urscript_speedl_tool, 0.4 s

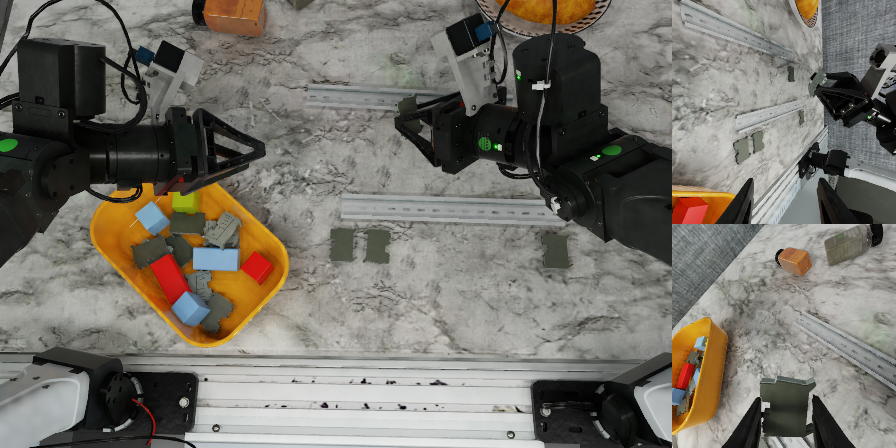R 61 574 312, -72 51 47, 69 43 59, 34. L -126 537 251, 83 51 21, 54 -84 -10, 45. Camera 712, -5 95 30, 100 5 0

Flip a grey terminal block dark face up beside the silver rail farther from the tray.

speedl(in_tool([-0.029, 0.083, 0.010, -0.53, -0.38, 0.30]), a=5) # right
rq_move(195) # right
speedl(in_tool([-0.026, -0.071, -0.027, 0.47, -0.22, 0.42]), a=5) # left
rq_move(133) # left
